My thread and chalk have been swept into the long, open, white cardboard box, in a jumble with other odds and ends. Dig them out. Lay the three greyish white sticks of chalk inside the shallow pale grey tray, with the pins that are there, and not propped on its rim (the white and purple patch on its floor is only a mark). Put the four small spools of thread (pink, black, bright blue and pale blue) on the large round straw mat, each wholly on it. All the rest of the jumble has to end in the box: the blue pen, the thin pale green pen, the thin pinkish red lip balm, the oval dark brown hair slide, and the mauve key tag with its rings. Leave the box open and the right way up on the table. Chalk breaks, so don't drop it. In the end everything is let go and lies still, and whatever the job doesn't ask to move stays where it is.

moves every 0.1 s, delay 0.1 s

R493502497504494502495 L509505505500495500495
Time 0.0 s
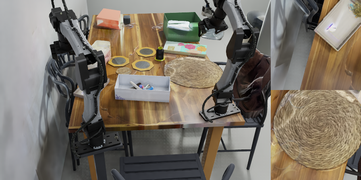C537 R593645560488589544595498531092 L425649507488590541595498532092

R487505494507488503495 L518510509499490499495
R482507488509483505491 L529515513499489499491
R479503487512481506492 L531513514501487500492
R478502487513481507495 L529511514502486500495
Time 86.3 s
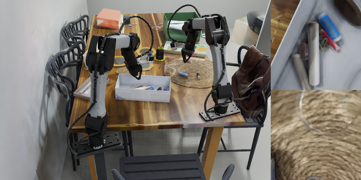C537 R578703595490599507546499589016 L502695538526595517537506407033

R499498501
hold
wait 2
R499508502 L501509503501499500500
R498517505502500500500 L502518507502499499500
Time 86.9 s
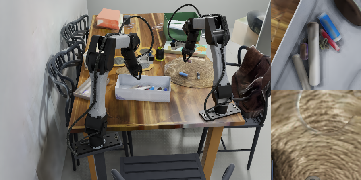C537 R578703595490599508546498589016 L502695539526595517537507407033

R499528503 L501532507
R500538498499500500500 L499542503
R501533496 L499535501
R500527498 L499529502
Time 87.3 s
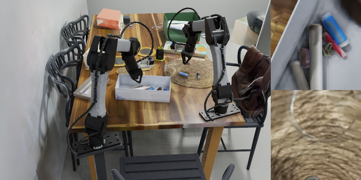C537 R578711596489599509546497589016 L502706540526595517537507407033

R500520498 L499523503
R500518497 L498522501501499500500
R501517495498500499500 L497524499
R501515495497500499500 L496521499
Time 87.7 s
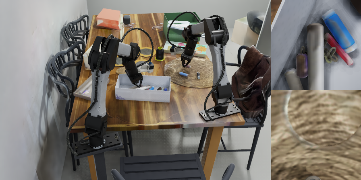C537 R577713597489599510546496589016 L503711541527595519537508407033

R501515494497500499500 L496519498
R501513493497500499500 L496514498
R501511493497500499500 L496513497498500501500
R502510493497500499500 L496514497
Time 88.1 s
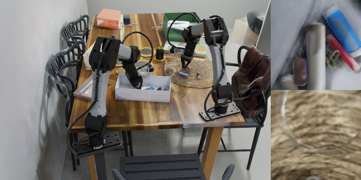C537 R577715597489599510546496589016 L503714541527594519537508408033

R502510493497500499500 L495515496
R502510493497500499514 L496514496
R501509494497500499513 L496513495
R501506496498500499509 L496511494
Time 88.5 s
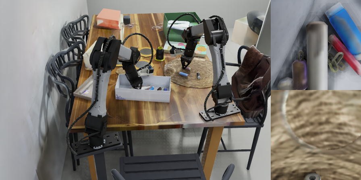C537 R578716596489599508546498589028 L502716542527595519537508408033

R501503498 L496510494
R501501499 L496509494
R501501499 L496508494
R501501499 L496508494498500501495
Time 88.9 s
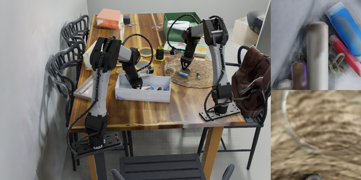C537 R578717595489599508546498589028 L502717542527594519537508408033

R501501499 L496508493498500501495
R501501499 L496507494498500501491
R501501499 L497504497499500501491
R501501499 L499501499499500500491
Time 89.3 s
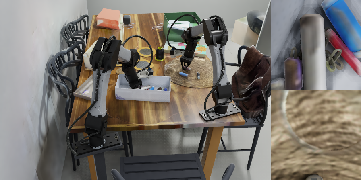C537 R578717595489599508546498589028 L501719540526595517538507408021

R501501499 L499501500500500500491
R501501499 L500501499500500500491
R501501499 L500501499499500500492
R501501499 L500501499499500500495
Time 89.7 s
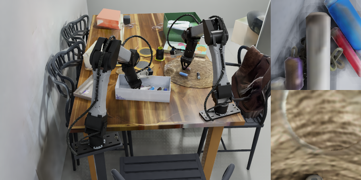C537 R578717595489599508546498589028 L501719540526595518538507408018

R501501499 L500500499500500500495
R501501499 L500501499499500500506
R501501499
R501501499
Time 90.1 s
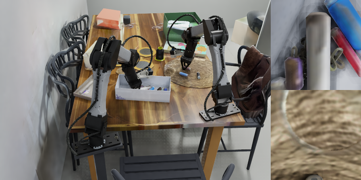C537 R578717595489599508546498589028 L501719540526595518538507408018

R501501499
R501501499
R501501499
R501501499
R501501499
R501501499
R501501498
R502495496498500499500 L499496496499500501500
R502489493497500499500 L498492492498500501500
R501473494497503500500 L498479489497500502500
R499457496499505500500 L498466487497500502500
R493447495502511501500 L498445489
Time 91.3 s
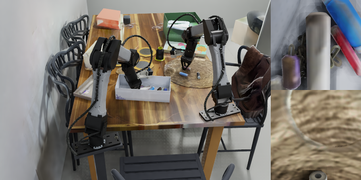C537 R578713595490599505548500588028 L500717537524596511538501407018

R488442491503516503500 L500427494503500500500
R482446482504520503500 L495420501507498498500
R478451479504522504500 L489424503508496498500
R481463481503520503500 L486443499506495498500
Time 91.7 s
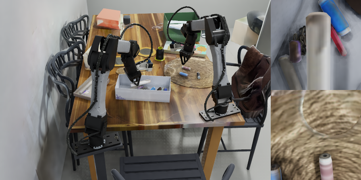C537 R572701590488599510561499579028 L499699538525596514539503408018

R484470478502522503500 L474461499504491499500
R485473478502524502500 L465471498503487499500
R487475480503522502500 L466474500504487498500
R486471484505522502500 L463478499505485498500
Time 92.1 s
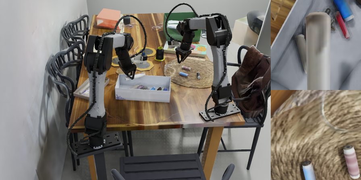C537 R566698583488599510573502569028 L490695538523596515548502412018

R487472486506522502500 L462483497504485498500
R488474487506522502500 L463486497504485499500
R486477486507522502500 L461485500505484499500
R486479487507523502500 L460485500505483498500
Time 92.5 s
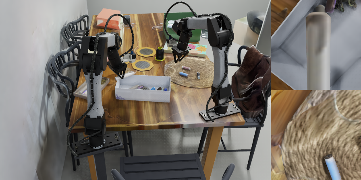C537 R560694577489599512583503555028 L477695536521596516561500421018

R487481489508523502500 L461485501506483499500
R487482490508524502500 L459485503506483499500
R487484490509524502500 L460486504507484499500
R488484491509523502500 L461486505508485499500
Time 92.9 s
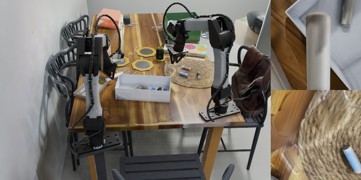C537 R554693570491598515592502539028 L463695536519597518574498433018

R488484490509524503500 L461490505508485499500
R488483491510525503500 L462493506508486500500
R488483491510524503500 L464494507509488500500
R488483491510524502500 L464500506508489500500
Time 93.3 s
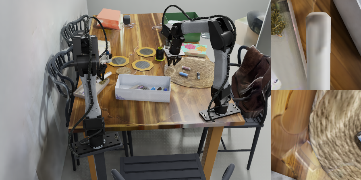C537 R549693564495598519598501522028 L450697536516596521584498445018

R489483492510524502500 L464506506507490500500
R490484492510524502500 L465510506506491501500
R488484488511526502500 L465515506505492501500
R486484484511529502500 L466518504504493500500
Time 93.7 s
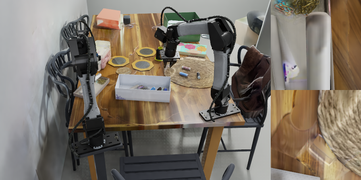C537 R542693559498597524600501504028 L438702535514596524590498456018

R485485480511531501500 L477511505504496501500
R485485481510533501500 L489502507505499501500
R484487483511535500500 L498494508506501502500
R483491483511535499500 L500492508506501502500
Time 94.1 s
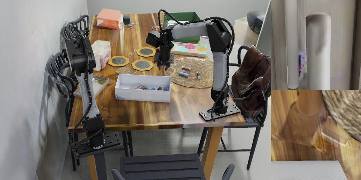C537 R533692550503596528598502480028 L432707535514596523592496461018

R485495483510532498500 L501493507505501502500
R489495485509527498500 L501493506505501502500
R493494490509523499500 L501493505504501501500
R497492494509519499500 L501492504504501501500
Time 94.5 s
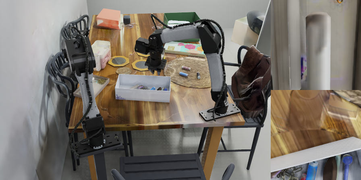C537 R525694543511595530591503458028 L432707535513596525592497461018

R497491497508514498506 L501492503503501501500
R498491499508511498506 L501492502
R498491500507508498500 L501494501
R499492500507507498500 L500497500
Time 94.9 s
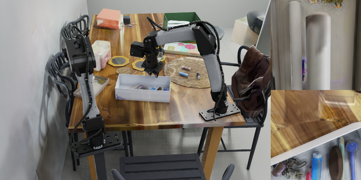C537 R522695540514594530586503448034 L432705536513595527592499460018

R499491500507506498500
R498491500507505498500
R499491501507505497500
R501491503507504497500
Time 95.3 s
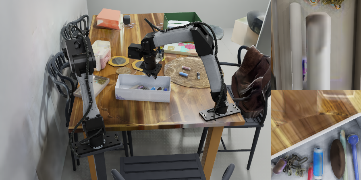C537 R520696538516594530583504445034 L432705536513595528592499460018

R503491505506503497500
R505490505506502498500
R505489506506501498500
R504489506506501498500
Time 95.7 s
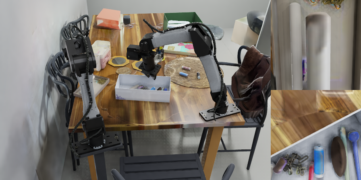C537 R519696538517594530582504443034 L432705536513595527592499460018

R504489506506501498500
R503490505505500498500
R503492503504500499500
R503495502
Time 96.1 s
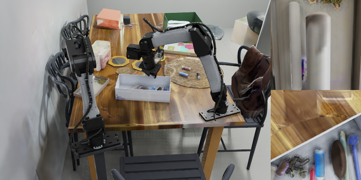C537 R520694539518592534582504443034 L432705536513595527592499460018

R501497501
R500497500
R500498500
R500498499
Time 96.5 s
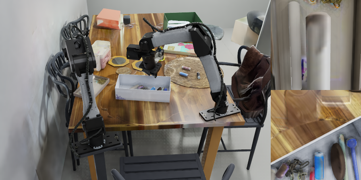C537 R520694540519592535582504443034 L432705536513595527592499460018

R499498499
hold
hold
hold
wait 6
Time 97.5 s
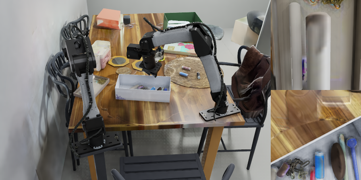C537 R520693540519592535582505443034 L432705536513595527592499460018

hold
R498512501496499501496 L499509503501500501500
R497522501493498502500 L499518506
R499536503491499501492 L500530506
R501543504490499500495 L501541502
R500536504492499500500 L503540498497500499500
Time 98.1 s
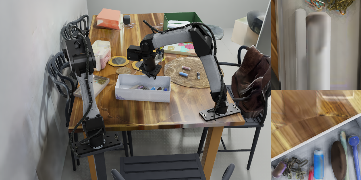C537 R521700540517594530582503444026 L432710538512595529592501460018

R499537503494499499500 L502533498497499500500
R498538501495498498500 L501525500
R500538500495499497500 L501523499
R502537500496499497500 L501523496497499500500
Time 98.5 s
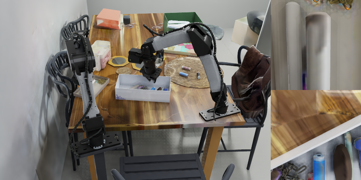C537 R520705540516595528583503444026 L432714539512595530591502459018

R502533501496500497500 L502522494496499499500
R502530502497500497500 L502520494496499499500
R502526502497500497500 L502519493496499499500
R504525501497500497500 L502518493496499499500
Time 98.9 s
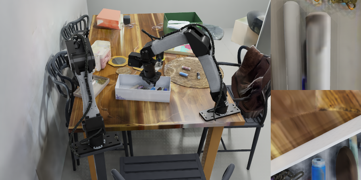C537 R520710540516595528583503444026 L432716539512595530591501459018

R504525501497500496500 L502517493496499499500
R505525501497500496500 L502516493496499499500
R505525500496500496500 L502515493496499500514
R506525500496500496500 L502515493496499500510
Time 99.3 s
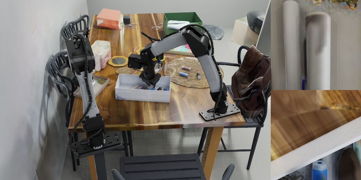C537 R520712540515595528583503444026 L432717539512595529591501459026

R506522500497500496500 L502513493497499500506
R506521500497500496500 L501509495
R506519500497500496500 L499504498
R506518501497500496500
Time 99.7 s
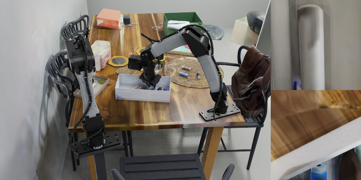C537 R520713540515595528583503444026 L433719537513595527591499460029

R506518500497500496495
R506518500497500496495
R506515500497500496491
R503513500497500497491
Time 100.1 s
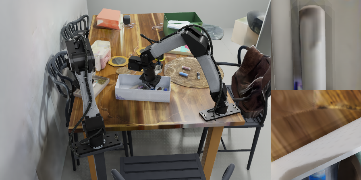C537 R521714540517595527583501445019 L433719538512595528592500460029

R502512501498500498491
R501511501498500499493
R501511501498500499495
R501511501499500499495
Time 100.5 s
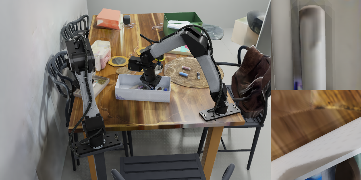C537 R521715539518595526583500445014 L433719538512595528592500460029

R501511501499501499506
R501511501
R502511501
R502511501
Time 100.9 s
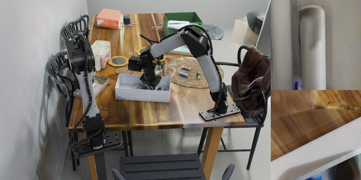C537 R521715539518595526583500445014 L433719538512595528592500460029

R502511501
R502511501
R502511501
R502511501
R502511501
R502511501
R505505500498500497500 L501496496498500500500
R508499499497501496500 L502491493496500499500
R508483499497501496500 L503476493496500499500
R509467498497500495500 L503462493497500499500
R507447499498499497500 L511446499500502500500
R505432499500498499500 L519433504504504501500
R515430504500498501500 L534431506506508501500
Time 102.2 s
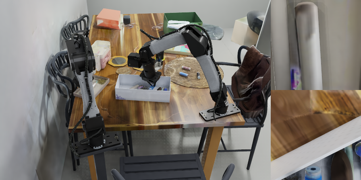C537 R521706540520595524583496445014 L435711536512596523591498459029

R524432510501497502500 L545436505506510500500
R536449517 L547451502504510499500
R540466522 L544463501504509499500
R540480524 L538469501504508499500
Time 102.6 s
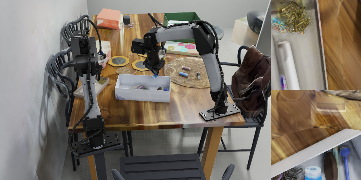C537 R528691546518595525583499445014 L450698539515595526585501447029

R540488524500497499500 L537473502505508499500
R536489526501496501500 L538474504506508499500
R533488527502496503500 L539475506507508499500
R522487521503496504500 L528476506507506499500
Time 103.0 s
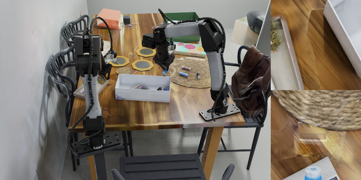C537 R544692555522595522582494444014 L464697538518595524578500438029

R520487521503495504500 L528476508508506499500
R522489523503495503500 L531476510509506499500
R528489526503496503500 L537476512510508499500
R522488522504497503500 L531476511509507498500
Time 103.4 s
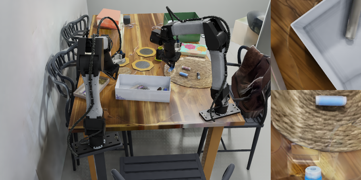C537 R552692561522595521583493445014 L473697539520595524574502432029

R521487522504497504500 L529479512509506498500
R521488523504496504500 L531484512508506498500
R527489527504496504500 L536487512508507498500
R522488523504497503500 L531488511507506498500
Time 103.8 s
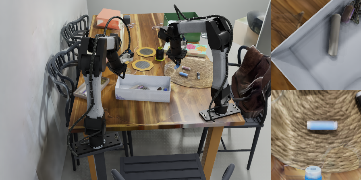C537 R561693568522595521583494445014 L483695540522594526568504427029

R520488523505496503500 L525492510505504498505
R520488525505496504500 L521494510505503498505
R525490529505497504500 L522495510504503498500
R521490525505498503500 L519493510504503498500
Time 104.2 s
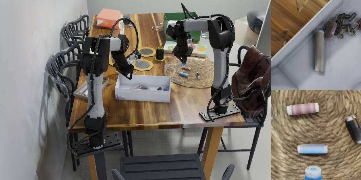C537 R572693577521595521582494444014 L492698540524594526564505423033

R519494524505497503500 L513491509504502498500
R519499525505496503500 L505488509504500498500
R524504529504496503500 L503486509505500498500
R520504524504497502500 L502486509504500498500
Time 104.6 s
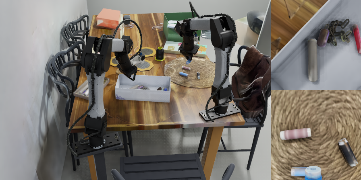C537 R581694583520595523582496444014 L493698540524593526563505422033

R518508524503497501500 L501486508504500498500
R516511523502497501500 L501486508504500498500
R517512524502497501500 L502488506503500498500
R519510523503498501500 L502491504
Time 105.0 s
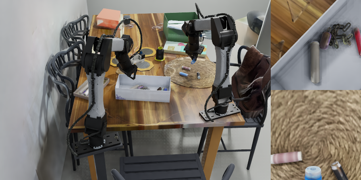C537 R587699587520596521583495444014 L494697542525593528563506422033

R510503518504498502500 L502494501
R506500516504498502500 L501496500
R505501514503498502500 L501497499
R506503513503499501500 L501498499
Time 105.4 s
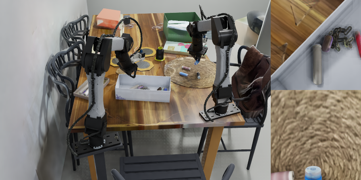C537 R592702591520596521583495444014 L494696542525592529563507422033

R506501513503499501500 L501497499
R504499513504499501500 L500498499
R503498512503499501500 L500498499
R503499512503499502500 L500498499
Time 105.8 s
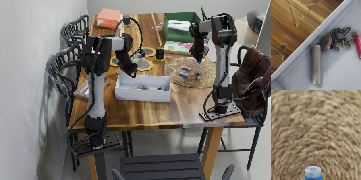C537 R595703592520596521583495444014 L494696542526592528563506422033

R503499513503500502500 L499498499
R501496513504500502500 L499498500
R499493512505499501500
R497491512505499501500
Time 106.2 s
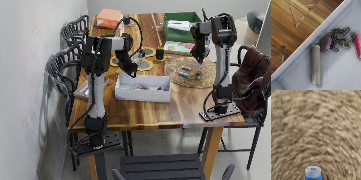C537 R596705593520596520583494444014 L495695542526592529563506422033

R497491511505499502500
R497491510505499502500
R497491510505499502500
R497491509504500501500
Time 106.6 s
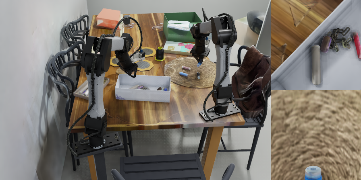C537 R596705594519596521583495445014 L494695542526592529563506422033

R498492508504500501500
R499493505
R499497501
R500498499
